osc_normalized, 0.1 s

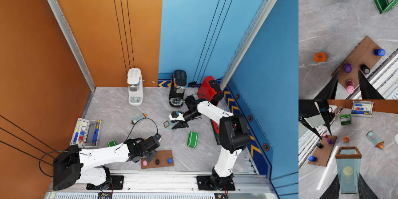R 298 -84 119, -20 76 -61, 97 26 0, 36. L 149 51 75, 32 -33 -89, -68 -73 2, 45. Camera -123 59 877, 64 1 -76, 1 -100 0

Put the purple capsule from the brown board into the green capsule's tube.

[0.000, 0.000, 0.000, 0.000, 0.000, 0.000, 1.00, -0.008, 0.005, -0.015, 0.017, 0.006, 0.007, 0.04]
